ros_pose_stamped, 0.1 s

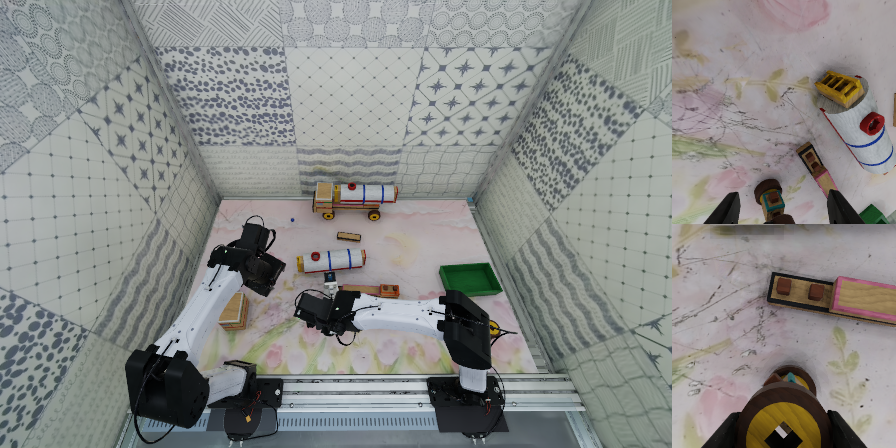R 198 65 90, 47 6 -88, 12 -99 -1, 51. L 271 232 165, 31 -20 -93, 80 -47 37, 54. Camera -112 59 894, 63 -1 -78, -1 -100 0
right_pose: {position: {x: 0.1980, y: 0.0651, z: 0.0900}, orientation: {x: -0.968, y: -0.055, z: -0.242, w: 0.019}}
right_gripper: {position: 0.0510}
left_pose: {position: {x: 0.2708, y: 0.2322, z: 0.1651}, orientation: {x: 0.854, y: 0.486, z: 0.088, w: 0.165}}
left_gripper: {position: 0.0543}

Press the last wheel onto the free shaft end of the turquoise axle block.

right_pose: {position: {x: 0.1987, y: 0.0605, z: 0.0889}, orientation: {x: -0.966, y: -0.052, z: -0.254, w: 0.013}}
right_gripper: {position: 0.0101}
left_pose: {position: {x: 0.2708, y: 0.2322, z: 0.1651}, orientation: {x: 0.854, y: 0.485, z: 0.088, w: 0.165}}
left_gripper: {position: 0.0555}
